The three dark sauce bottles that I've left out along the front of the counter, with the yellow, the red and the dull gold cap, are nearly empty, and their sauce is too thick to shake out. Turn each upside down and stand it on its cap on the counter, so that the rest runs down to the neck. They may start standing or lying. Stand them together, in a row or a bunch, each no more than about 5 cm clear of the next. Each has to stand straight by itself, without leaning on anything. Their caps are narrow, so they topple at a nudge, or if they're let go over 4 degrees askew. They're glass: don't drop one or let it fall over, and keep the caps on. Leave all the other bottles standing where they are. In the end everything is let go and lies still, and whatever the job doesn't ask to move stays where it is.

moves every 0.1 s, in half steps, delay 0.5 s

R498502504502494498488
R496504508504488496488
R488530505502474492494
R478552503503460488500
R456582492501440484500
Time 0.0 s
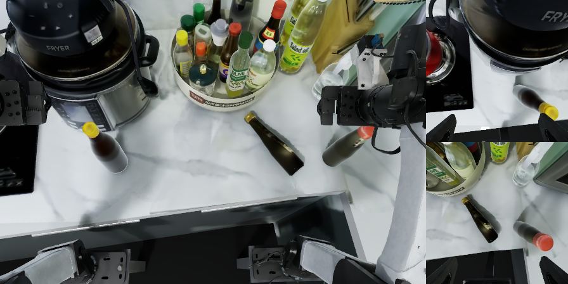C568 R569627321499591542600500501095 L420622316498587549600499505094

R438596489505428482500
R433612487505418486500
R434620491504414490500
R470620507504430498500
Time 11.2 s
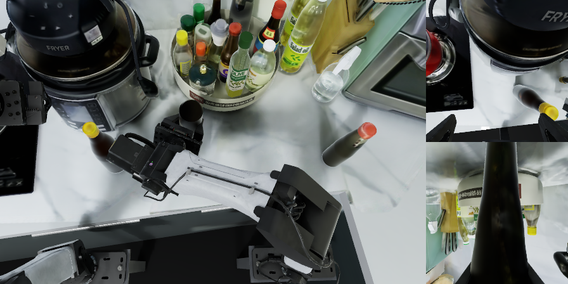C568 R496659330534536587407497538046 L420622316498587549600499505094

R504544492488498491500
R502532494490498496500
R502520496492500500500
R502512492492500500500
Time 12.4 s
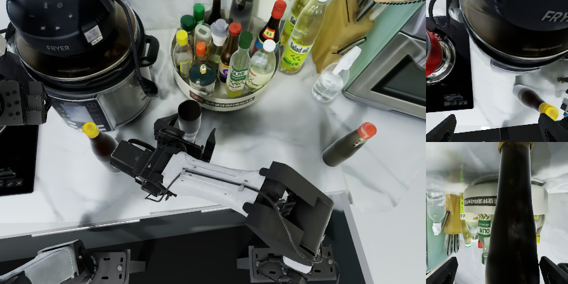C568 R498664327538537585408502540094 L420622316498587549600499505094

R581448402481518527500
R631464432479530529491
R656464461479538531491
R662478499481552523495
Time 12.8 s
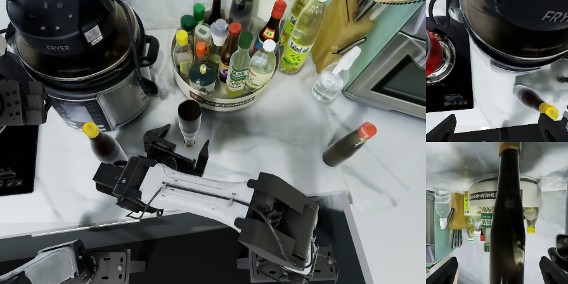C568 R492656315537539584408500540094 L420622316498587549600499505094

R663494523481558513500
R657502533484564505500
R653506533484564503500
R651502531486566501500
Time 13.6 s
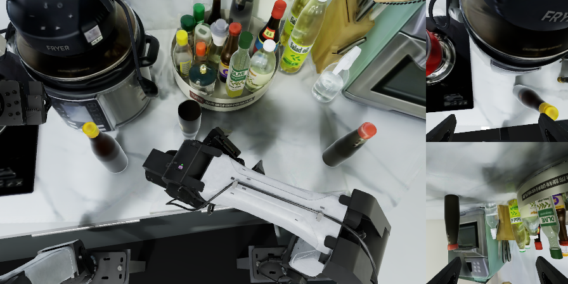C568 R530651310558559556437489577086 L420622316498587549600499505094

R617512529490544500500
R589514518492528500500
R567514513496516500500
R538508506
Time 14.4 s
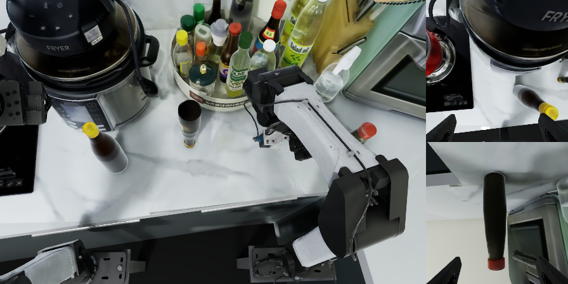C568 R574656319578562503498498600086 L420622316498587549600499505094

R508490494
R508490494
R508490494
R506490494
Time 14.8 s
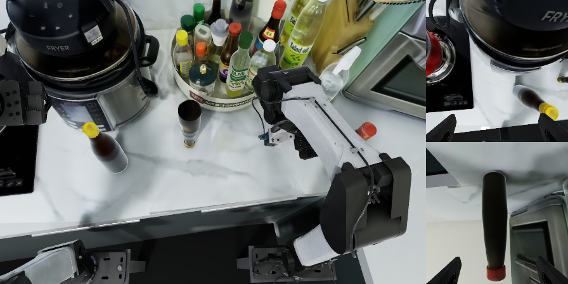C568 R575658320578562503498498600086 L420622316498587549600499505094

R504490494
R504492496
R504492496
R504494496
R502496496
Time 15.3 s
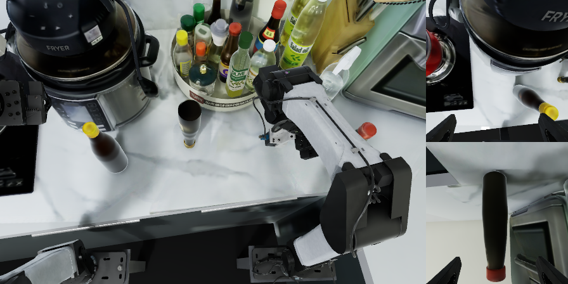C568 R575658319578562503497499600086 L420622316498587549600499505094

hold
hold
hold
hold
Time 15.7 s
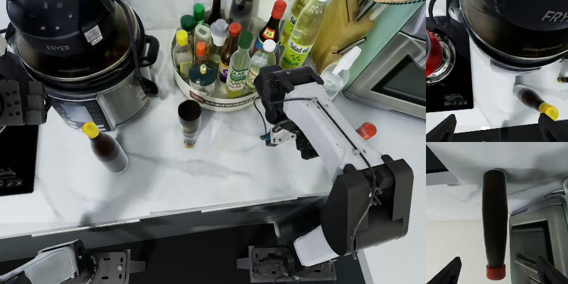C568 R576657319578562503497499600086 L420622316498587549600499505094

hold
R501508512504498500500
R503516522508494502500
R519540533512494505500
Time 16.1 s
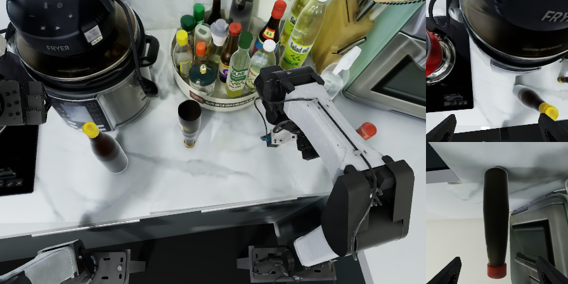C568 R576657319579562503497500600086 L420622316498587549600499505094

R534558542516492505500
R548576538514494503500
R554582538514494499500
R557574533512494499500
R561564529510494498500
R551546524510496498500
R541532520508498498500
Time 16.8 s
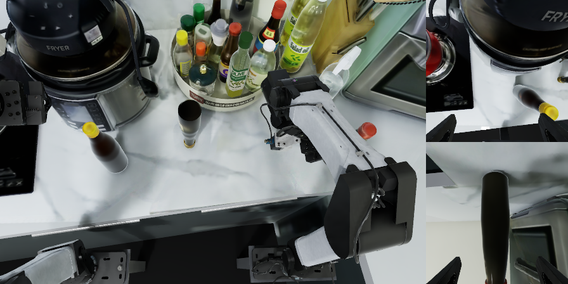C568 R582665319578562503496500600086 L420622316498587549600499505094

R523516519508498498500
R513508513506500498500
R505504512
R503502512
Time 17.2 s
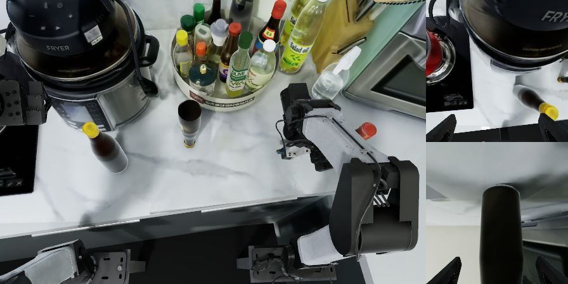C568 R592677317579562501497502600086 L420622316498587549600499505094

R501502512
R501504512
R501504512
R501504512
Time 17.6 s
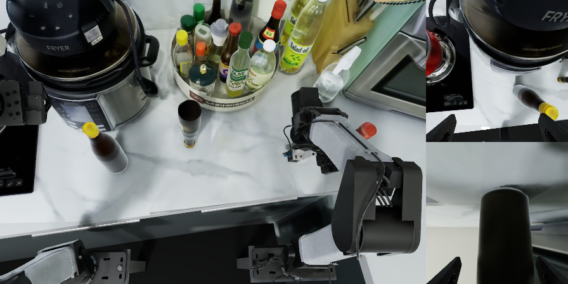C568 R595679317579561501497502600086 L420622316498587549600499505094

R501502512504500500460
R502502508504500500460
R502504504502500500465
R500504502500500500483
R500502502500500500484
R500502502500500500484
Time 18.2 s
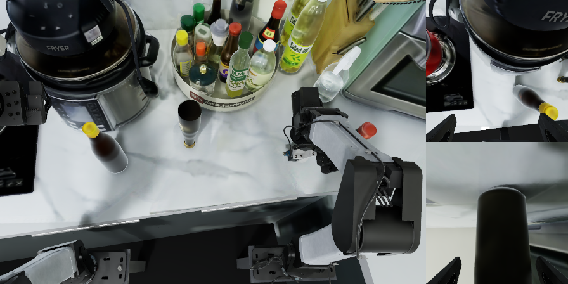C568 R595679318579561503497499600067 L420622316498587549600499505094

R504486498498500498490
R506468496498500494490
R488458493499500516490
R472448491500500538490
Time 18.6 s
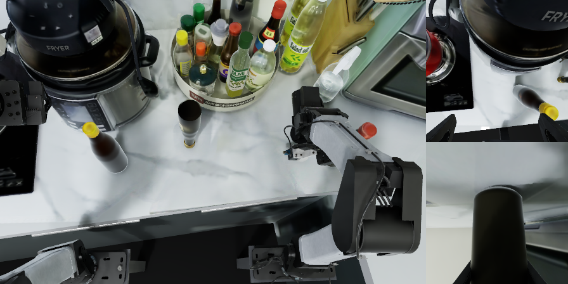C568 R595679319579561503497499600049 L420622316498587549600499505094

R446444498511498567490
R426442505520498585490
R412456508524498595490
R404470508522498599490
R398484507519496601490
R391484509521496603490
R389478515525496605490
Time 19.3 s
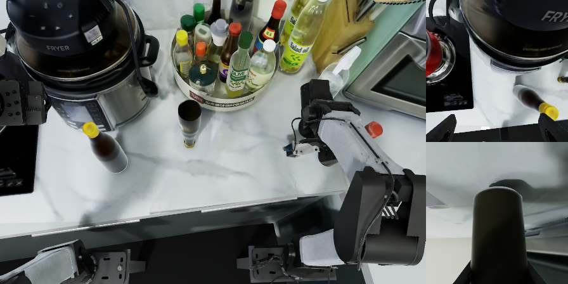C568 R591675318562579504499496600049 L420622316498587549600499505094

R387470521527498605490
R389474523527498605490
R387484523525498605490
R393506515519500601490
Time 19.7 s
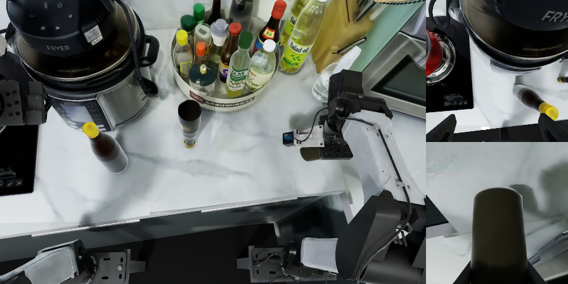C568 R580676317521598508506491599049 L420622316498587549600499505094

R401522510514504597490
R419530510512506579490
R437534515513506563490
R453524516512504543490
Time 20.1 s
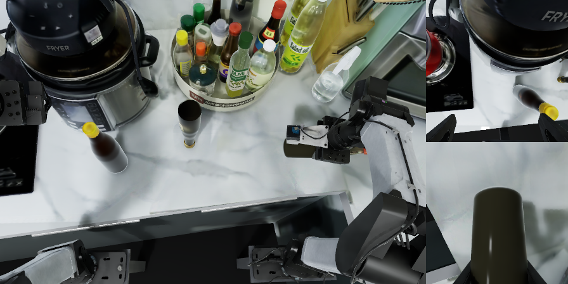C568 R570677318478596515515488598049 L420622316498587549600499505094

R465514514511504531490
R469492515511504525490
R474484509507504520490
R482492501501502514490
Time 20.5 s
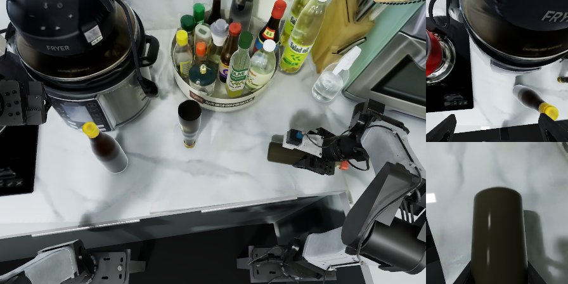C568 R561688315448585513521498598049 L420622316498587549600499505094

R488502495498500508490
R488502495498500508526
R490500496498500506526
R488498495498500506519
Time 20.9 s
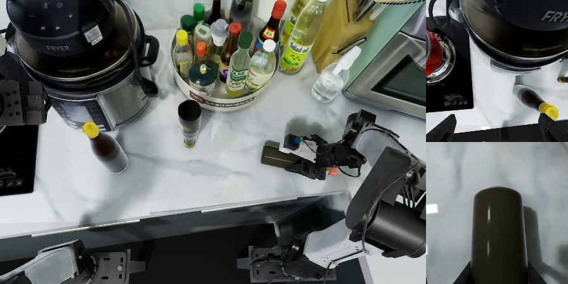C568 R559693315443581515522498598049 L420622316498587549600499505094

R486494495498500508500
R484492495498500510500
R484492495498500510500
R484492495498500510500
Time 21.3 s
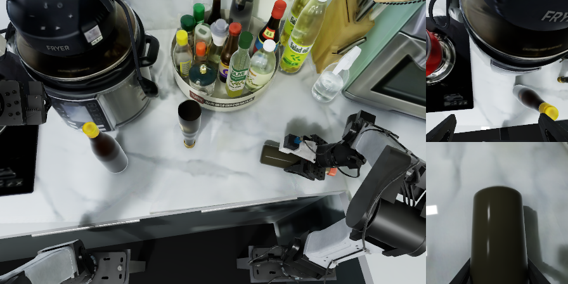C568 R560694315443581515522498597073 L420622316498587549600499505094

R486492495500502510500
R488492495500502510500
R490494498500502508500
R494494500
R496498500
hold
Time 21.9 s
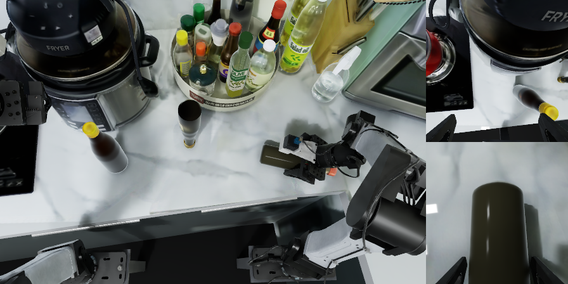C568 R559694315443581514522499597073 L420622316498587549600499505094

hold
hold
hold
R512504499493504482506
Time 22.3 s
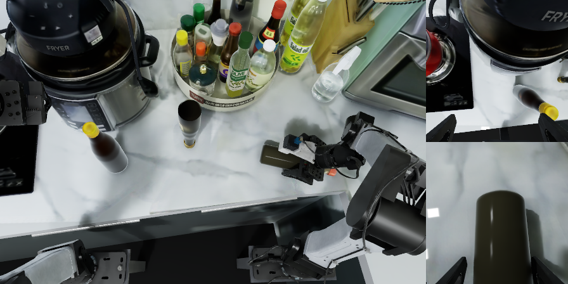C568 R558693315440579514523500597073 L420622316498587549600499505094

R524510495484508465506
R536508496479510439500
R544504500480510417500
R546498508484508405500
R549494514487510397500
R543496520490508403500
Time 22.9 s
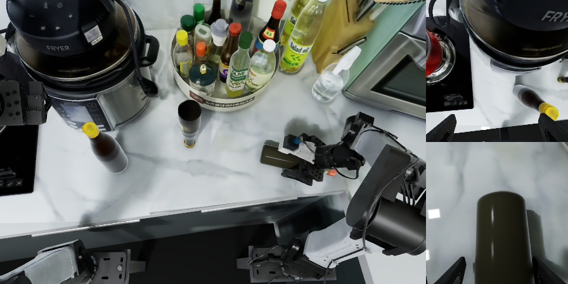C568 R558694314442581512524502597079 L420622316498587549600499505094

R537492528496504412500
R525496527501500436500
R511502523500498456500
R513500519501500472500
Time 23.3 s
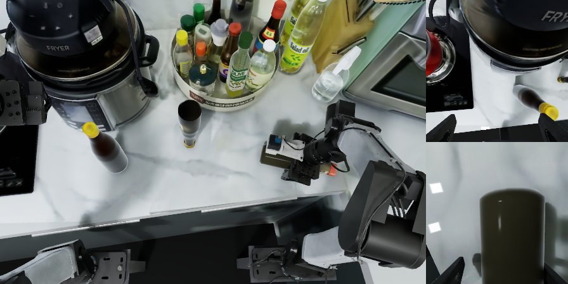C568 R558695312475597501522505597079 L420622316498587549600499505094

R515494521505502482500
R517490523509502486500
R515490521507502488500
R515490521506502490500
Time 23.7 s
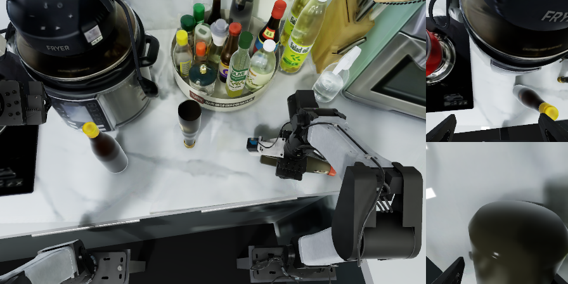C568 R558696313506600496518503598079 L420622316498587549600499505094

R513490521506502490500
R511492517506502492460
R508496510504500494460
R504500506502500496471
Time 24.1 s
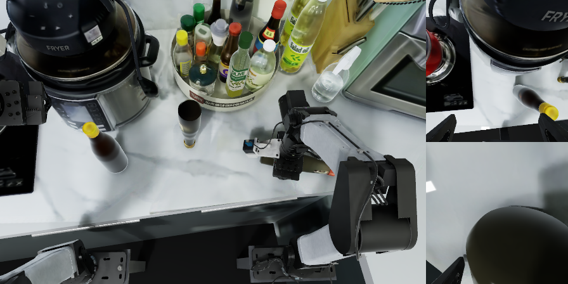C568 R558696313509599495518503598079 L420622316498587549600499505094

R502500504502500498485
R502500504502500498485
R502500504502500498485
R502486502
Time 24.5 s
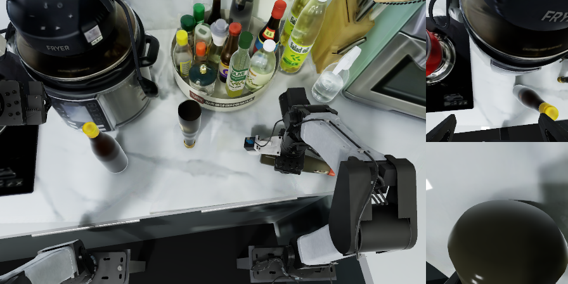C568 R559695315512599497519501598048 L420622316498587549600499505094

R504474500502502498490
R480444509511510515490
R453416518521516531490
R412384538543522558490
R382366551558526581490
R365358554564524597490
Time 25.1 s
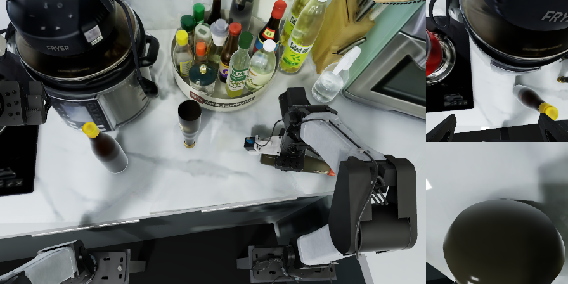C568 R559695315513599497520500598048 L420622316498587549600499505094

R359358556565520605490
R362358552561512611490
R364352546561506613490
R370342540561496613490
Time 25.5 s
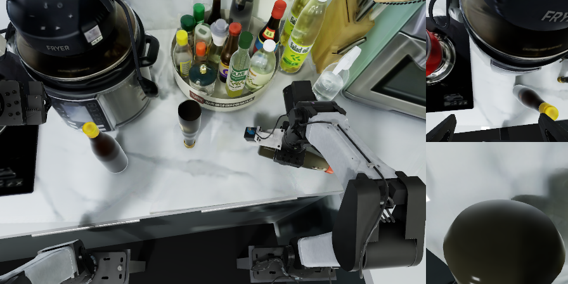C568 R552683319498599511530490595048 L420622316498587549600499505094

R378330537565490613490
R389334525563482605490
R397340515562474599490
R410360504558470585490
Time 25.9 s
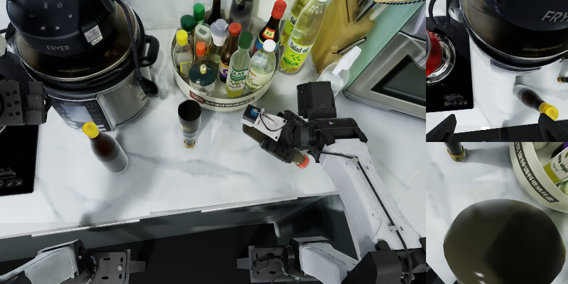C568 R536668323461584538548484586048 L420622316498587549600499505094

R420374494555468575490
R435398487549470560490
R445418483544472550490
R457436484538476538490
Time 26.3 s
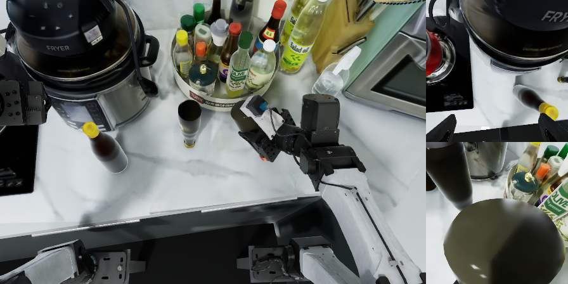C568 R523658326433553552558494581048 L420622316498587549600499505094

R465448484533478528490
R475442487533482520490
R481440487533484516490
R484436489534484512490
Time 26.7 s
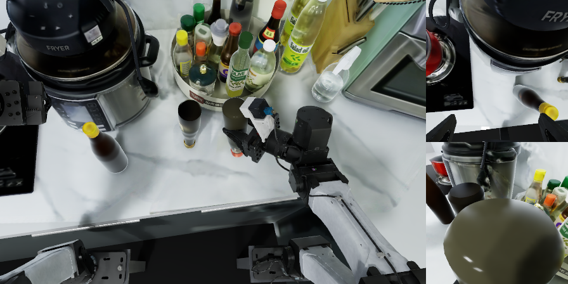C568 R514656325419530551555505584048 L420622316498587549600499505094

R484436489534484512490
R484438489532484509490
R484436489534484510490
R486436489534484510490
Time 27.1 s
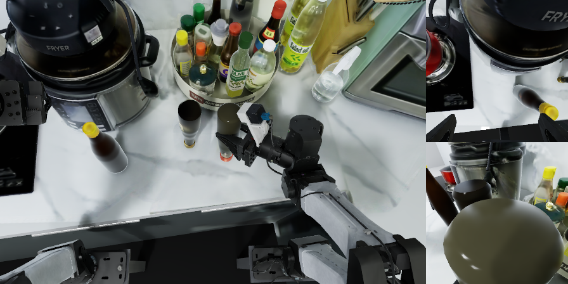C568 R512660324417525549553510584048 L420622316498587549600499505094

R486436489534486510490
R488440491532486509490
R490446494528490507490
R494454498524494507490
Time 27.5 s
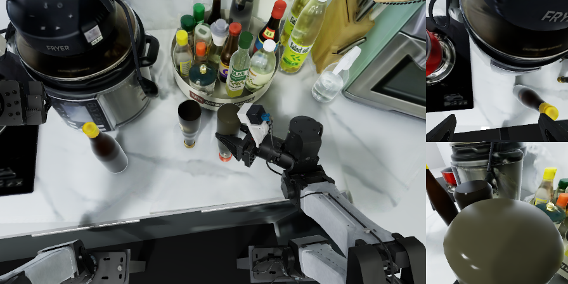C568 R512660324416525549552510585048 L420622316498587549600499505094

R498466500518498505490
R500478504512500503490
R502492504506502500490
R502500504
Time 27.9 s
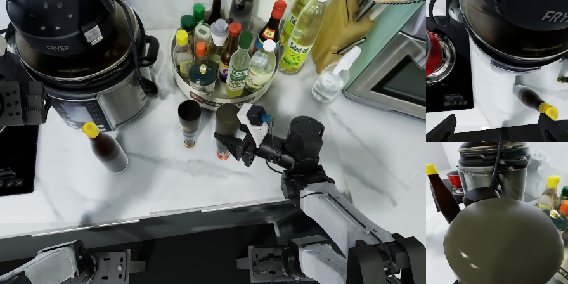C568 R510656323413519546548507588048 L420622316498587549600499505094

R502502504
R502504504
R502504504
R502504504
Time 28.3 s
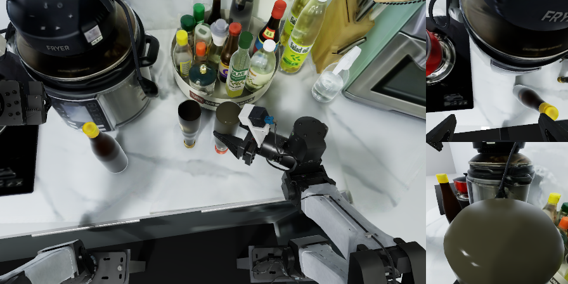C568 R510652322412514545545500589048 L420622316498587549600499505094

R502504504
R504506506506504500490
R504506508512504501490
R502526506512504501490
R502544506510502500490
R502558502504502500490
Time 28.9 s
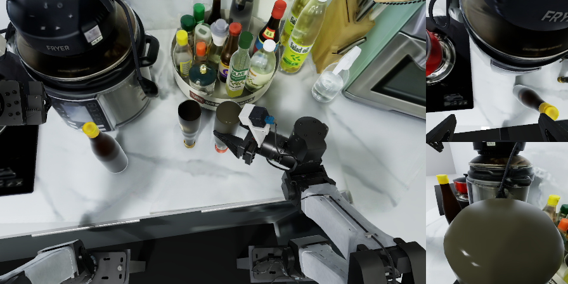C568 R510651323412513545546500589048 L420622316498587549600499505094

R502560500500502500490
R502544500498500500490
R502532502498500500490
R502522500 L498502494498504506500
